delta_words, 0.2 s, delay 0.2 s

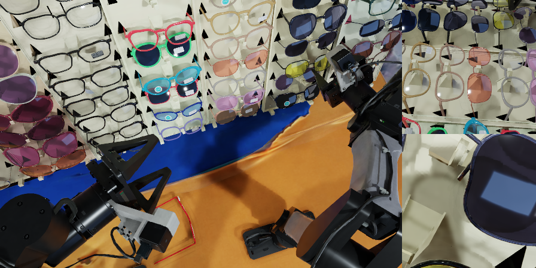R 299 573 390, -36 27 89, 79 -43 44, 61. L -68 429 118, 72 16 67, 14 92 -37, 80. Camera 801, 0 94 35, 100 0 0

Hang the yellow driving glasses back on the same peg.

R left 2 down 6 away 6 tipnear 1 tipleft 1 close 6 L right 0 open 1
